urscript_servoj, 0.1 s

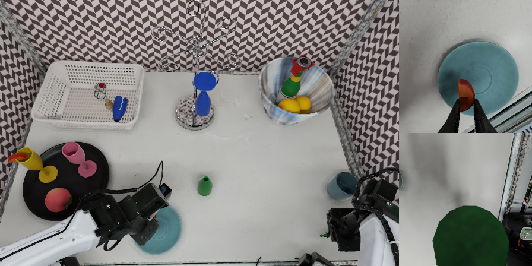R joints -38 58 38 -68 2 52, 107 -395 68, -1 -5 -100, -100 0 0, 7. L joints -54 71 43 -49 -3 -12, 143 122 64, 16 -16 -97, -67 -74 1, 20. Camera -12 4 851, 49 -4 -87, -2 -100 3
servoj([-0.6661, 1.0159, 0.6653, -1.1791, 0.0348, 0.9029]) # right
rq_move(236) # right
servoj([-0.9460, 1.2321, 0.7491, -0.8545, -0.0482, -0.2108]) # left
rq_move(201) # left

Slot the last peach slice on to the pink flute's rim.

rq_move(255) # right
servoj([-0.8884, 1.0859, 0.7155, -0.8362, -0.0686, -0.3252]) # left
rq_move(205) # left
